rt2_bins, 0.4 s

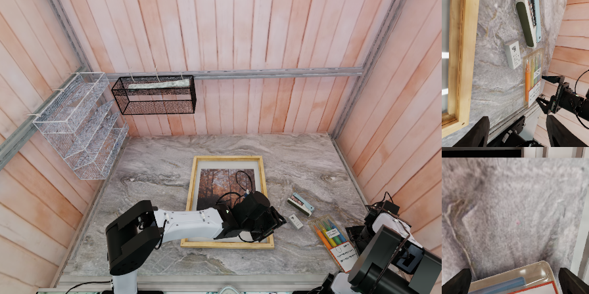R 143 -455 13, -1 -13 -99, -100 -1 1, 88. L 204 -171 102, 19 -75 -64, 20 -61 77, 58. Camera -123 -7 828, 70 3 -72, 1 -100 -3

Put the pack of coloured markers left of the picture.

0 128 128 128 128 128 129 7 108 94 113 128 128 134 89
